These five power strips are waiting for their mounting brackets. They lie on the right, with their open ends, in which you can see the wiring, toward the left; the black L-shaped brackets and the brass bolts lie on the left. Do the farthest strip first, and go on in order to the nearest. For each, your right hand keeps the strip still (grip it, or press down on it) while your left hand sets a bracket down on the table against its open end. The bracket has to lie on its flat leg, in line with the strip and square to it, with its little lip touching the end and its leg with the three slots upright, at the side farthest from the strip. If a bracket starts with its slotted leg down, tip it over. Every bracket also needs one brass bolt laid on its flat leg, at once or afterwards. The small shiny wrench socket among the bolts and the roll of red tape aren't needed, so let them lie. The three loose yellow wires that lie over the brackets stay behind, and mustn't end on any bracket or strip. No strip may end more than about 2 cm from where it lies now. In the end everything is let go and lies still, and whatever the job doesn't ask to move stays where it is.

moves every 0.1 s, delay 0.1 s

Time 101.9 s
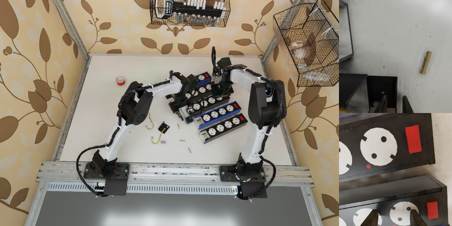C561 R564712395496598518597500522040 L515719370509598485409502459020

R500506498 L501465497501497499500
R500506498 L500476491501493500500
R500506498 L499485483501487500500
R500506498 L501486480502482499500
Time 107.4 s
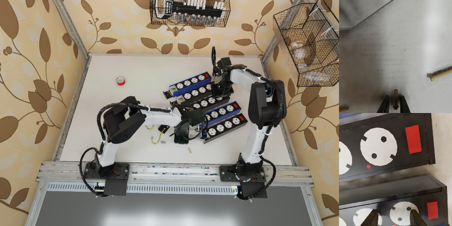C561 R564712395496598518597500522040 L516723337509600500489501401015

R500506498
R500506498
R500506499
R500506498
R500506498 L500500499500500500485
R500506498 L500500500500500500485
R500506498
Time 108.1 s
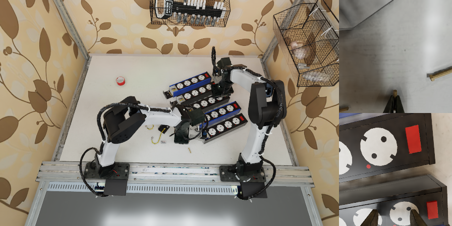C561 R564712395496598518597500522040 L516723337509600500489501401003

R500506498
R500506499
R500506498 L500491500
R500506498 L500481500
R500506498 L500470506501505500497
R500506499 L503460513502509499497
R500506498 L504463521504517497497
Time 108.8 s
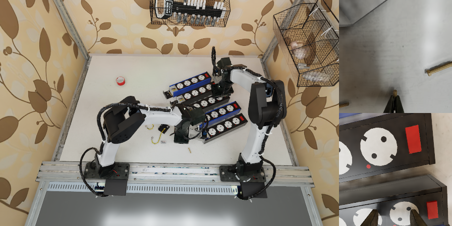C561 R564712395496598518597500522040 L515720337507600499488500401003

R500506498 L502471527505522497497
R500506498 L499481530505525498497
R500506498 L500485531506527498497
R500506498 L503489531506529498497
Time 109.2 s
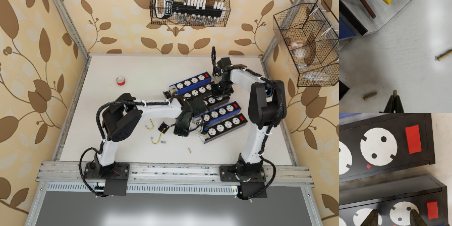C561 R564712395496598518597500522040 L517714344510600501471504404003

R500506498 L503494530505529498497
R500506498 L502497530504530498497
R500506498 L502497529504530498497
R500506498 L504495529504530497497
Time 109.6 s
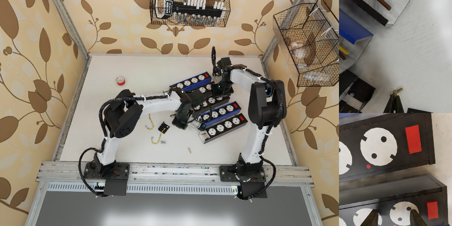C561 R564712395496598518597500522040 L517713354512599503448509415003

R500506498 L505494528504530497497
R500506498 L505494528503530496497
R500506498 L504495528503530496497
R500506498 L503498526502529496497
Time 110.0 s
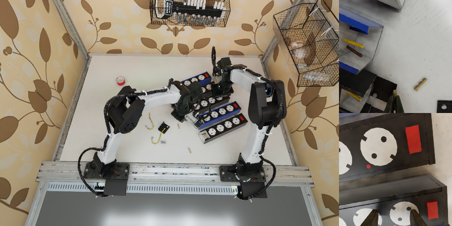C561 R564712395496598518597500522040 L519713362515599503430513429003

R500506498 L503501523502528497497
R500506499 L503506516501522497497
R500506498 L503509509500517498497
R500506498 L503510505499512498497
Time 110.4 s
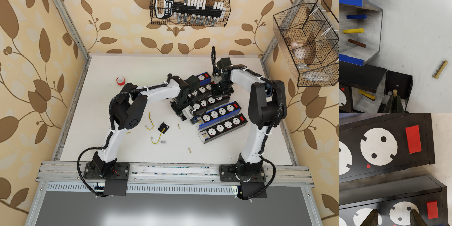C561 R564712395496598518597500522040 L519715370517598501415515449003

R500506498 L505508505500509497497
R500506498 L505503507501506496497
R500506498 L505502507501504496497
R500506498 L503503505500502497497
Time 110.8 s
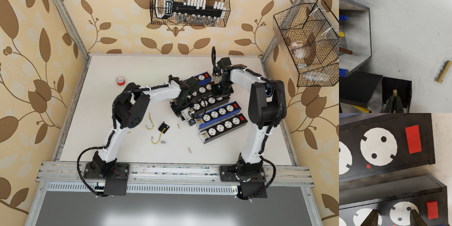C561 R564712395496598518597500522040 L519719371518598499412515456003

R500506498 L502507503
R500506498 L501509502
R500506498 L500508501
R500506498 L500505501
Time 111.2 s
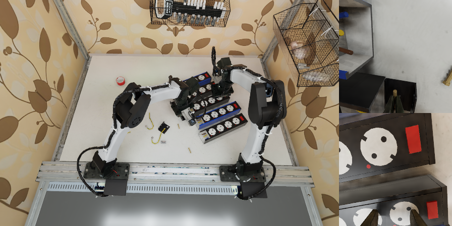C561 R564712395496598518597500522040 L520721371519598500412516456003

R500506498 L500502501
R500506498
R500506498
R500506499
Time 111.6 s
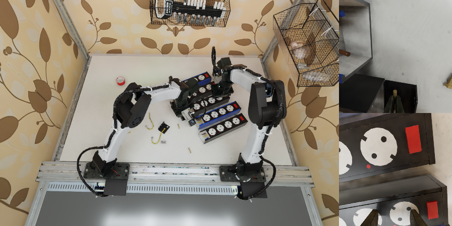C561 R564712395496598518597500522040 L520721371519598500412517456003

R500506498
R500506498
R500506498
R500506498
